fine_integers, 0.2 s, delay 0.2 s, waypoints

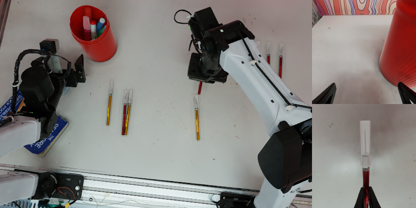R 361 -114 60, -2 -1 -100, -10 -100 1, 7. L 378 304 57, 89 4 -45, 4 -100 -1, 93. Camera 140 4 746, 18 2 -98, 11 -99 0
36130,-11377,5995,31265,-1513,-321,667,37792,30421,5674,-26538,-484,-16263,9260

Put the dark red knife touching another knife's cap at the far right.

42345,-21642,5953,31208,-990,-265,0,37796,30427,5682,-26533,-479,-16264,9260
